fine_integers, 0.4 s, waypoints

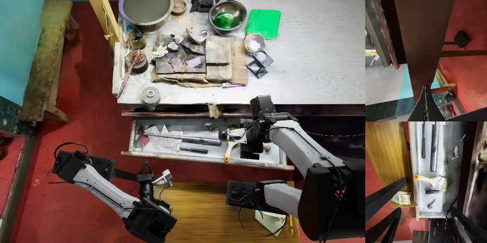R 184 -243 9, -2 11 -99, 100 9 -1, 93. L 64 128 -187, 95 26 -19, -17 -8 -98, 0. Camera -16 -50 792, 29 5 -95, 17 -99 0
18409,-24312,925,-20590,-22503,-1134,9341,6443,12841,-18659,-14966,11092,-9556,0

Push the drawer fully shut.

18406,-24314,923,-20588,-22500,-1123,9420,6594,12966,-17504,-14369,11109,-9400,0
